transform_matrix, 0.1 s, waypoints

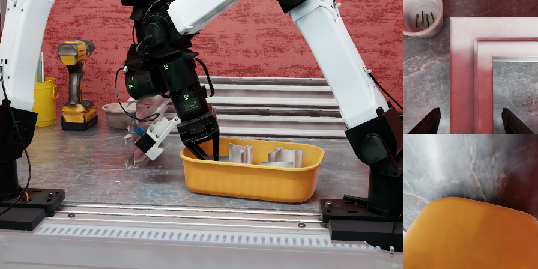R 153 -25 46, 2 -34 -94, 99 11 -2, 28. L 418 121 134, 45 -1 -89, -1 -100 0, 67. Camera -870 -114 351, 96 10 -24, 10 -99 0
right matrix: -0.110 0.994 0.020 0.153 0.933 0.110 -0.344 -0.025 -0.344 -0.019 -0.939 0.046; gripper: 0.028
left matrix: 0.895 -0.006 0.447 0.418 -0.004 -1.000 -0.005 0.121 0.447 0.003 -0.895 0.134; gripper: 0.067

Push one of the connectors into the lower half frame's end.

right matrix: -0.107 0.994 0.022 0.153 0.935 0.108 -0.336 -0.025 -0.337 -0.016 -0.941 0.046; gripper: 0.027
left matrix: 0.897 -0.003 0.441 0.419 -0.002 -1.000 -0.004 0.121 0.441 0.003 -0.897 0.132; gripper: 0.068
